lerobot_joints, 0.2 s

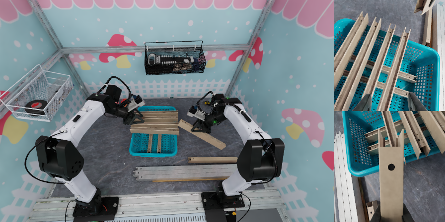R joints 1 93 81 -74 -43 -65, 300 -184 194, 5 68 -73, 93 -29 -22, 19. L joints -14 101 94 -61 47 48, 354 91 230, 7 -77 -63, -95 -24 18, 44. Camera -90 -22 795, 65 -3 -76, -4 -100 1
{"right_j1.pos": 0.7, "right_j2.pos": 92.5, "right_j3.pos": 81.1, "right_j4.pos": -73.7, "right_j5.pos": -43.5, "right_j6.pos": -65.3, "right_grip.pos": 21, "left_j1.pos": -14.1, "left_j2.pos": 100.5, "left_j3.pos": 94.0, "left_j4.pos": -60.6, "left_j5.pos": 47.1, "left_j6.pos": 47.7, "left_grip.pos": 47}

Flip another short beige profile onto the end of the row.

{"right_j1.pos": 0.1, "right_j2.pos": 89.0, "right_j3.pos": 74.7, "right_j4.pos": -74.2, "right_j5.pos": -37.6, "right_j6.pos": -72.9, "right_grip.pos": 0, "left_j1.pos": -14.8, "left_j2.pos": 104.1, "left_j3.pos": 98.4, "left_j4.pos": -71.1, "left_j5.pos": 40.6, "left_j6.pos": 57.1, "left_grip.pos": 46}
